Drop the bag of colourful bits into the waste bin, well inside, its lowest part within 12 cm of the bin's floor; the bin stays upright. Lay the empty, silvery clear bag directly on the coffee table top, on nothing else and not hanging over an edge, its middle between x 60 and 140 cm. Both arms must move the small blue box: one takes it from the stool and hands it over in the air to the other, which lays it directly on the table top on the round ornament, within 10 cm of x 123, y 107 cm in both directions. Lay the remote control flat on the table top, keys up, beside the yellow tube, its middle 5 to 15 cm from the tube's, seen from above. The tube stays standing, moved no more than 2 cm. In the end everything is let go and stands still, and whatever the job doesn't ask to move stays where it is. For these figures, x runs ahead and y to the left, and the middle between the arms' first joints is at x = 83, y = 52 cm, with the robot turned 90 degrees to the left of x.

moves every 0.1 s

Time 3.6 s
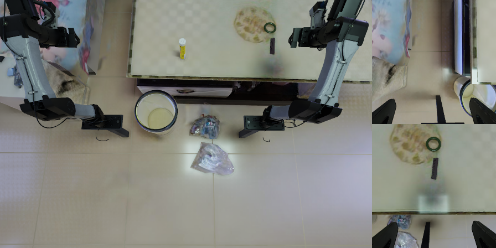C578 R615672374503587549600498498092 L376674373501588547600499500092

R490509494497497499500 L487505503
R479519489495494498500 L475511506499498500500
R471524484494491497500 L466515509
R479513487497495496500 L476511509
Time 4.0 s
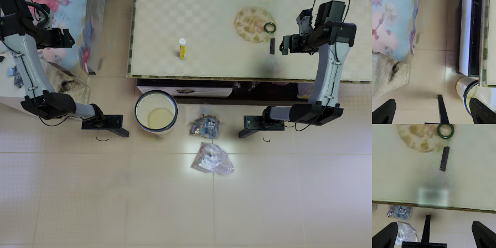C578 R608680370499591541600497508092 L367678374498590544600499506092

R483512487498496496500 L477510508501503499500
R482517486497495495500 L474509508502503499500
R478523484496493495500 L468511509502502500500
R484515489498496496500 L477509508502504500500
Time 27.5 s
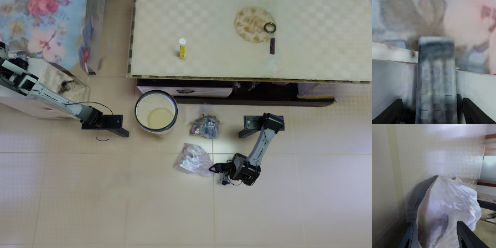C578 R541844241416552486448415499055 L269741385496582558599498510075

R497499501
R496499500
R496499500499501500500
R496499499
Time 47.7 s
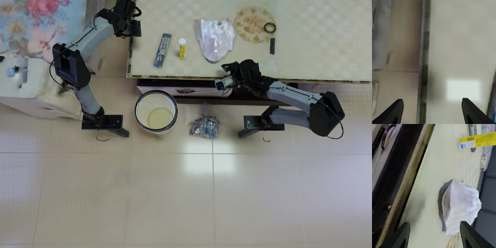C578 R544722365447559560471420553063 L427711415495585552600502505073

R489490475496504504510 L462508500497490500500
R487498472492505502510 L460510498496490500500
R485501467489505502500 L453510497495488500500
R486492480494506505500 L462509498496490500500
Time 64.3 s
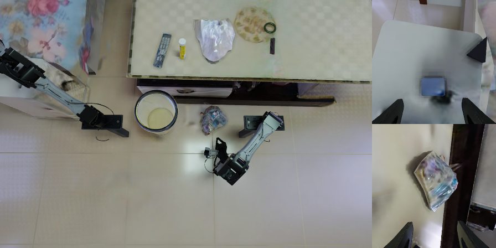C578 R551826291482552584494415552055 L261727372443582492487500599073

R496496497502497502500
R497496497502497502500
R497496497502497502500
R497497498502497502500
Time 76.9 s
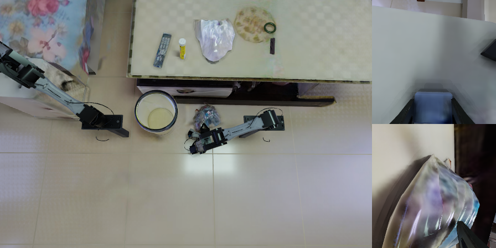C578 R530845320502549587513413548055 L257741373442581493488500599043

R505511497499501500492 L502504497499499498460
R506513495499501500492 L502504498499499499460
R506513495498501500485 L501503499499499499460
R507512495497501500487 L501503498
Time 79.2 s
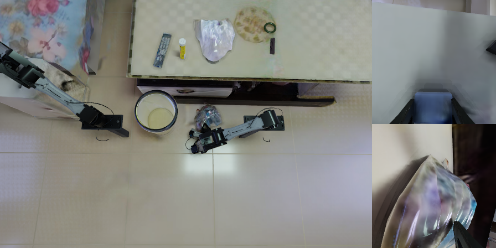C578 R532844321501548588514413548047 L258741371445583491488503599043

R502472494494503500490 L495460504502499504490
R497462496497501500490 L492450506503499505490
R493454491499501503490 L489450508505499507490
R491448488500501506490 L487454510506499510490
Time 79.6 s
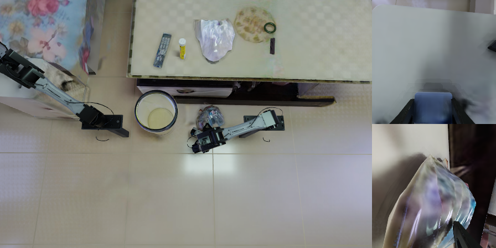C578 R535836319507555583516417554046 L259737370449585488488507599043

R492447485500501508490 L490463509506499509490
R492457486501500507490 L492466508505500508490
R489458485502500507490 L492466508505500508490
R489455485502500507490 L492466509505500508490
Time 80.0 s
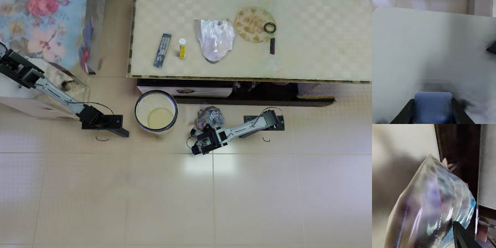C578 R535824315508558581522420555046 L259737370449585488488506599043

R488448483503500508490 L492467508505499508490
R485456485503499508490 L494469507505499507490
R483455486503499508490 L496475505504500505490
R485453489503498506490 L498478503503500504490
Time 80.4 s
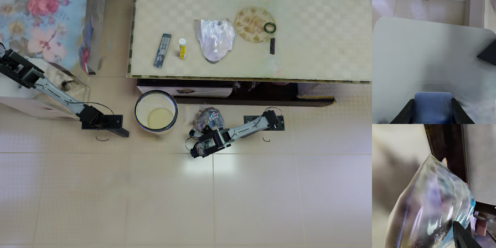C578 R532813311507559580528422555045 L258733371445583490488504599043

R485447489503498506490 L498482503502500504490
R484455489503497506490 L499490502
R483454490503496506490
R485452492504496505490 L501503499
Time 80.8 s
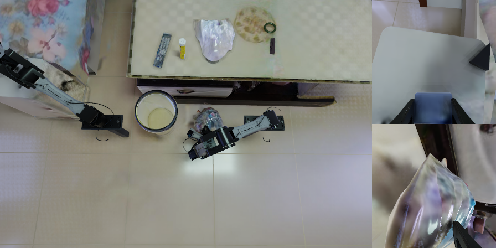C578 R528802308505560580532423556045 L257728371443581492487501599043

R485446493505496504490 L501504499
R484454493504496505490 L501504499
R483454494504495506490 L501504499
R485451496505495505490 L501504499
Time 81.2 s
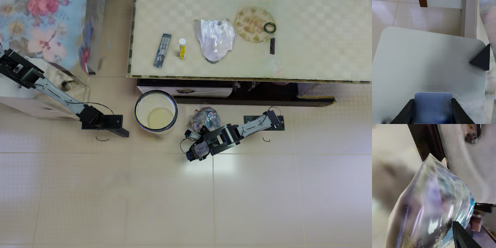C578 R524791306504561579535425556045 L257728371443581492487501599043

R485445496505494505490 L501504499
R485452497505494506490 L501504499
R484451498505494507490 L501504499
R485449500506494506490 L501504499
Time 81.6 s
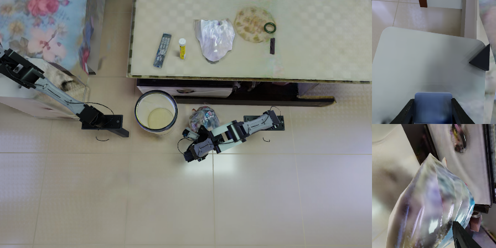C578 R520780304501562578538427557045 L256728371442581492487501599043

R483443501506495506490 L501504499
R484450501506495506490 L501504499
R481451502506495509490 L502504500
R477449503505496511490 L501504500
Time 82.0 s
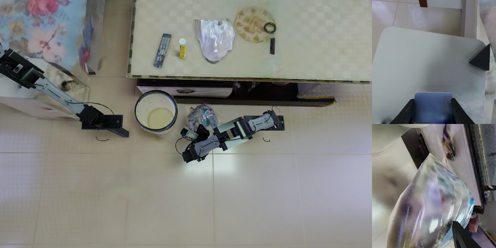C578 R517770303497562578541429558044 L257728371442581492487501599043

R474442504505496513490 L501503499
R476448504505496512490 L501503499
R472449507505498513490 L501503500
R471449510505499514490
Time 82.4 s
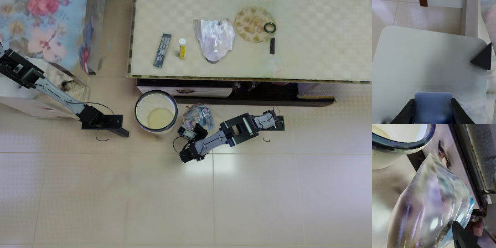C578 R510760303491563577548435559044 L257729371443582491487502599043

R468445511504500517490
R474451509504499515490
R470451510504500517490
R467453511504502519490
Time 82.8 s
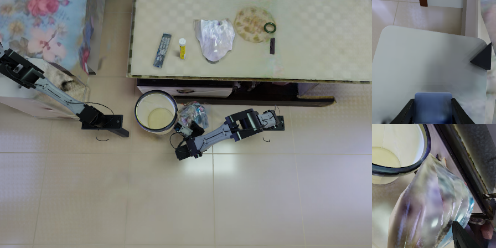C578 R503751304486564576558443559044 L257729371443582491487502599043

R468455512504502518490
R464453513503504521490
R461452514503505524490
R468457513503504521490
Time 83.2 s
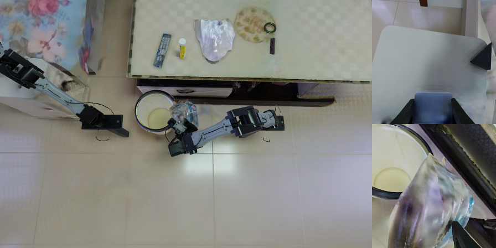C578 R492745306478564573570457558044 L257729371443582491487502599043

R470459515504506521490
R467459516503507523490
R471462514504506520490
R472466517504507520490
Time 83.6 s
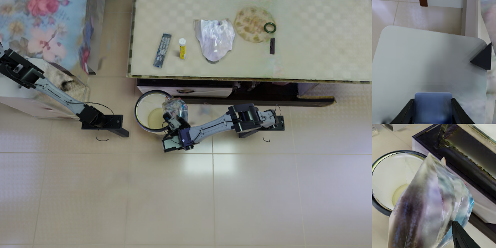C578 R482739308471563572580475555043 L257729371443582491487502599043

R469469519503508521490
R463469522502510525490
R465475524503511523490
R479486519504509514490
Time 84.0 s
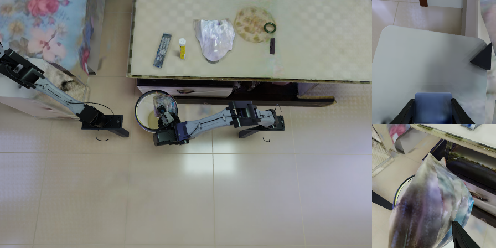C578 R470732312461559571587498549043 L257729371443582491487502599043

R484490517505508512490
R484488516504508513490
R483486517504508513490
R487486517505508511490
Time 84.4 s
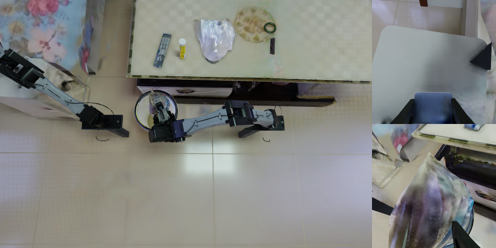C578 R463732315458556571589512544043 L257729371443582491487502599043

R494489513505506507490
R496490511506506506490
R495490511505505506490
R494490512505506506490
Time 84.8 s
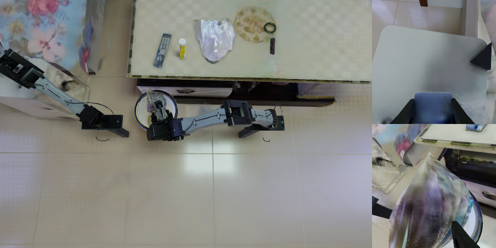C578 R460731317456554572589518541043 L257729371443582491487502599043

R495490513505506505490
R495490513505506506490
R495490512505506506490
R497491510505505505490
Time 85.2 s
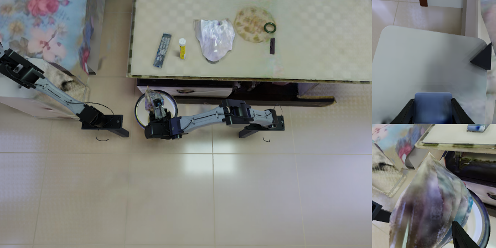C578 R457731318454553572589524539043 L257729371443582491487502599043

R500491509506505503490
R502492508506504501490
R503492508506504501490
R503492508506504501490
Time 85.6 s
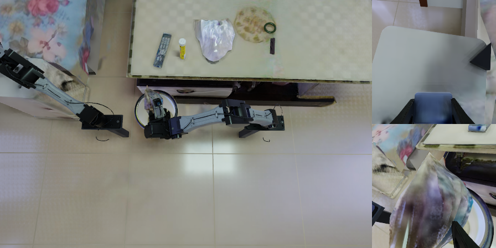C578 R457730319454552572589525539043 L257728371443581491487502599043

R503492508506504500490
R503493507505504500490
R503495505504503500490
R503497503503502499490
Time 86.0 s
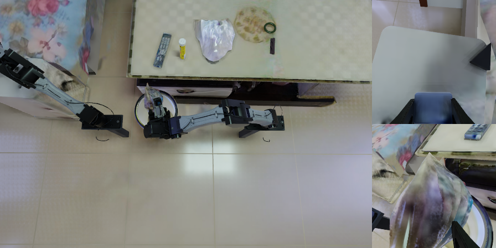C578 R457728320456548575590525537042 L257728371443581491487502599043

R502499501
hold
hold
hold
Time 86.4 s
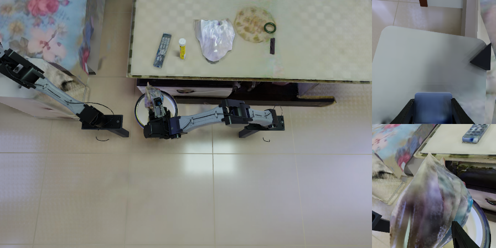C578 R458728321457547577590524536042 L257729371443582491487502599043

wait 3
R497515496 L514495501501501495490
R494529492 L528490501502503490490
R493541489 L537483505504504488490
R495533490 L528476509506504493490
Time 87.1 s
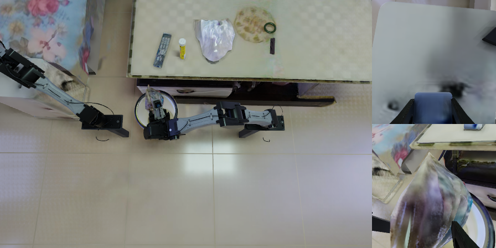C578 R457738321458549577591521536042 L265732370455588488489508599043

R496529492 L530470510508504494490
R495527491500499504490 L536468508509504493490
R496534491500499503490 L544470507509504490490
R502533491 L537476506508503492490
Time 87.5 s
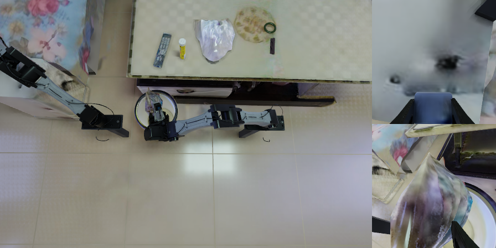C578 R454747320457547577590525535042 L275728372463593493493505600043

R505540491 L539481507507503492490
R503541491 L544484504506503490490
R504546491 L550483504507503488490
R506540492500498497490 L539481505507502491490
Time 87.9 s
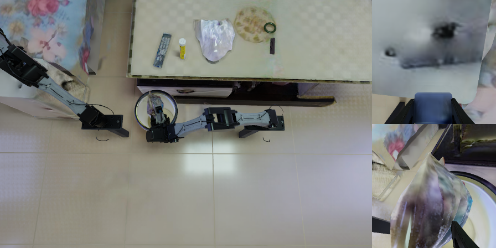C578 R455760320457547577590525535042 L288727374474596496497504600043

R505530492 L540480504508502492490
R503520491 L544482503507502491490
R502519491 L551482502507502489490
R503519491 L541482504507502491490
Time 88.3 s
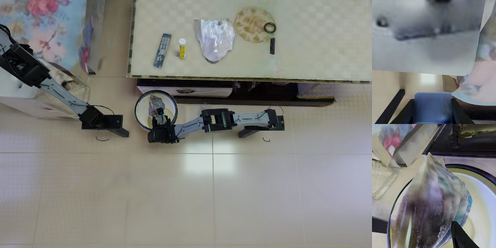C578 R455766320458548577591524535042 L300725375483599499499501600043

R503513491500498499521 L541482503507502491490
R501506491500498500521 L544484502506501490490
R499502491500498501517 L551484501506502489490
R500502491 L542484502507501491490
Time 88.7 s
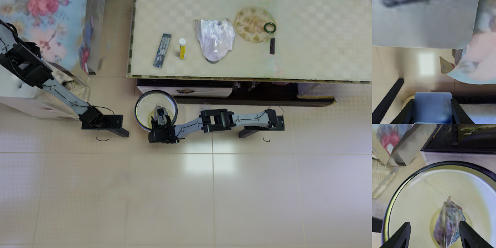C578 R456768320458548577591524535061 L312723376493600501501499600043

R501502491 L542483501507501491490
R501503491 L545484500506501490490
R502503492 L551484500506502489490
R503504496 L543485501506501491490
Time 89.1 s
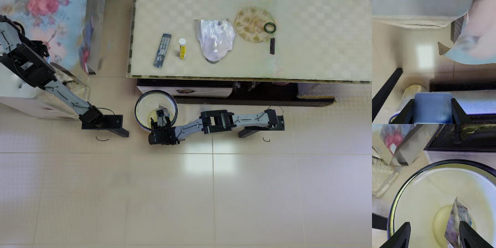C578 R455768318456547576590525536061 L323721377501600503503497600043

R504499498 L543484500506501491490
R504494499502499499500 L546484498505501490490
R503488498503498500500 L552484497505501489490
R501485498503498500500 L542485499506501491490
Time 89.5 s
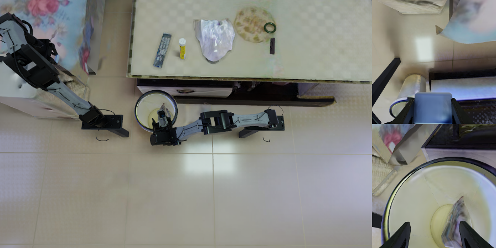C578 R457770318456547577590523537061 L336718378510599504505495600043

R500467495 L542485498506500490490
R498449494 L546485496505500489490
R498435492500500504500 L553485495504501488490
R495437493499500506500 L544485497505501490490
